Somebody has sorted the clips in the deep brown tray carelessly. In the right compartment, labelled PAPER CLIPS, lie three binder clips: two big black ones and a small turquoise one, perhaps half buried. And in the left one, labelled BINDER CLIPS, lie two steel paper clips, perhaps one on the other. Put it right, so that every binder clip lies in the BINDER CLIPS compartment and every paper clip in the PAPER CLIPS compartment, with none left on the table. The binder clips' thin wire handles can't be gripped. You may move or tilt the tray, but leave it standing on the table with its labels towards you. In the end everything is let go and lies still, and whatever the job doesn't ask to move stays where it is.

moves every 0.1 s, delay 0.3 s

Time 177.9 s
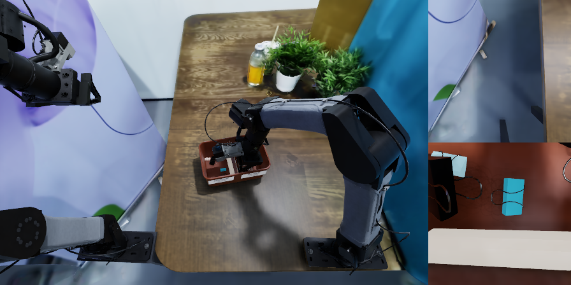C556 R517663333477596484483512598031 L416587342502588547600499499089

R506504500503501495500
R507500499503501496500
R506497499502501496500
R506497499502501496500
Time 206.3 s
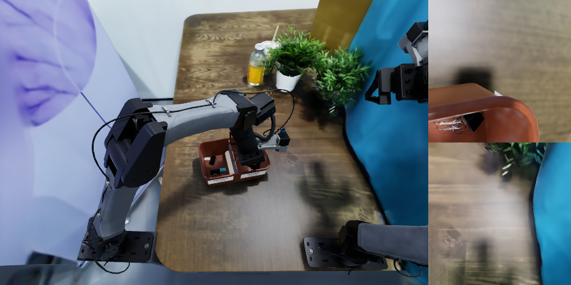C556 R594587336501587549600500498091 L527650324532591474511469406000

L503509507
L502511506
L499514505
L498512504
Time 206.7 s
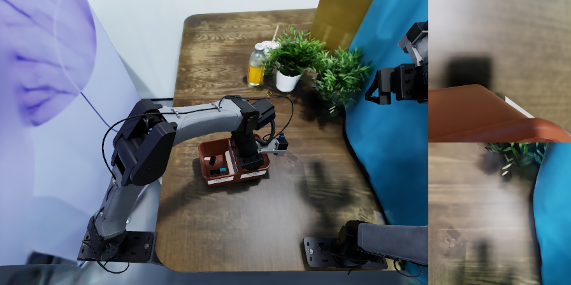C556 R594587336501587549600500498091 L527655324529592473513468406000

L500512505501498501500
L501511506502498500500
L501510506
L499508505
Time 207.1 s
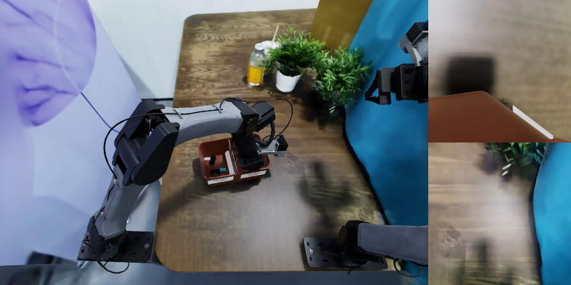C556 R594587336501587549600500498091 L527657325530592473513468406000

L500505505
L501504506502498500500
L501503506
L500503505
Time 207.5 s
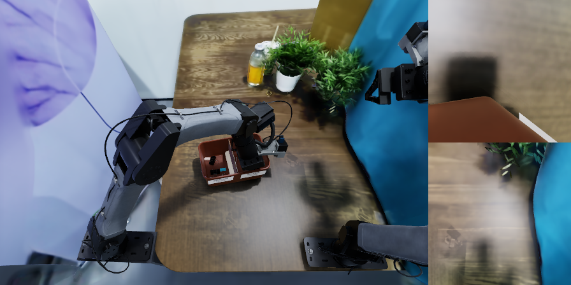C556 R594587336501587549600500498091 L528658325531591474513469406000

L499502505
L500502505
L500502505
L500502504
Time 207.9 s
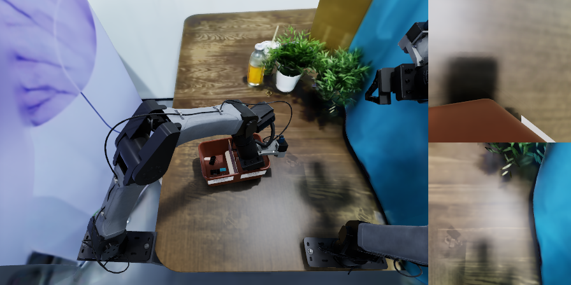C556 R594587336501587549600500498091 L528659325531591474513469406000

L499502503
L499501502
hold
hold
L500504500
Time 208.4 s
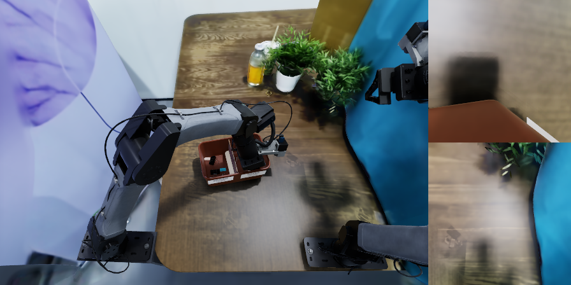C556 R594587336501587549600500498091 L528659326531592476514470406000

L500507500
L499507500
L499507499
L499507499
L500506500
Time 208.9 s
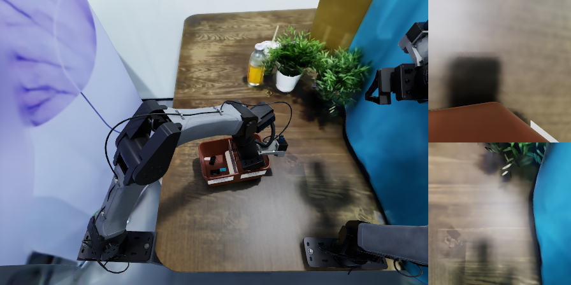C556 R594587336501587549600500498091 L528660326531592476514471406000

L499506499
L499504499
L499502499
L499502499
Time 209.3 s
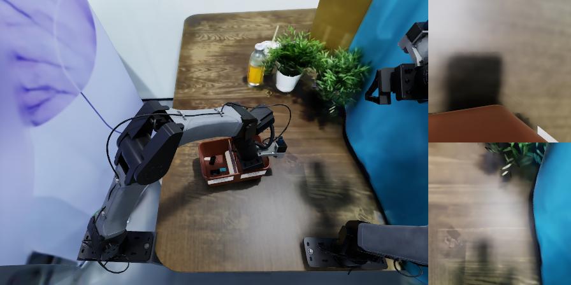C556 R594587336501587549600500498091 L528662326531592476514470406000

L499502499
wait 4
L499501505502500501500
L498501511504499501500
L498501515506499501500
L498501519507498502500
L497501520508498502500
L499498520507498501500
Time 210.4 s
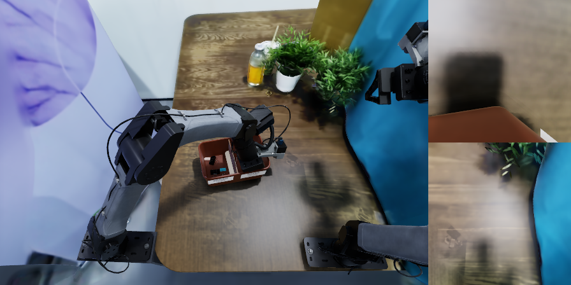C556 R594587336501587549600500498091 L528662326531592476514471405000

L499498519507498500500
L499498521507498500500
L498497523508497501500
L498497521507497501500
